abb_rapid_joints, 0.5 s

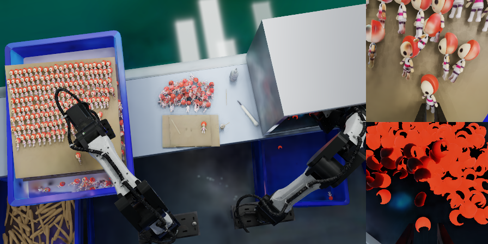R joints -52 122 82 -48 -35 -85, 317 -417 28, 48 33 -82, 56 -83 -1, 26. L joints 30 100 81 -58 2 9, 327 345 132, 22 9 -97, 35 -94 -1, 9. Camera 29 110 1413, 23 -3 -97, -15 -99 0
T_ROB_R: MoveAbsJ [-52.0,121.9,81.8,-47.8,-35.1,-85.4], vmax, fine, tool0;
T_ROB_R: g_MoveTo 26.4;
T_ROB_L: MoveAbsJ [29.6,99.7,81.3,-58.0,1.6,8.7], vmax, fine, tool0;
T_ROB_L: g_MoveTo 9.2;

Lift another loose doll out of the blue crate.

T_ROB_R: g_MoveTo 25.5;
T_ROB_L: MoveAbsJ [37.4,99.4,80.7,-62.2,23.8,15.1], vmax, fine, tool0;
T_ROB_L: g_MoveTo 5.7;
